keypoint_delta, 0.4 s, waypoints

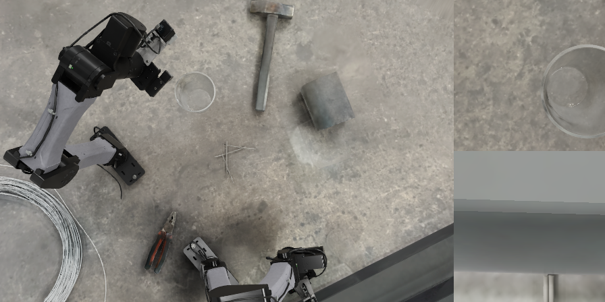R 234 1120 -375, 34 65 -68, -89 -2 -46, 6. L -170 822 250, 34 89 30, 65 0 -76, 92. Camera 1134, 0 100 5, 100 0 0

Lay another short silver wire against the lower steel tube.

R462449521537500535552500529 L500500500
